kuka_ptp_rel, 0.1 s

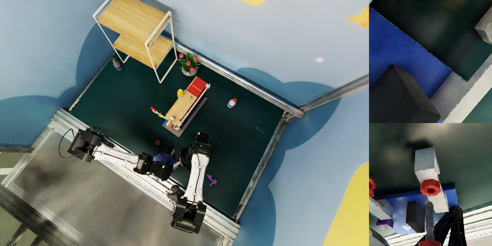R joints 18 90 61 -77 -25 53, 172 -177 95, -37 30 -88, -63 -77 0, 14. L joints -78 114 70 -15 -1 -99, 91 -152 20, 11 -50 -86, 30 -81 51, 0. Camera 183 -180 1007, 18 11 -98, 53 -84 1

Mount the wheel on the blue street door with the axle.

R: PTP_REL {A1 0.00, A2 0.04, A3 0.08, A4 0.00, A5 -0.01, A6 0.01}
R: GRIP(0.0)
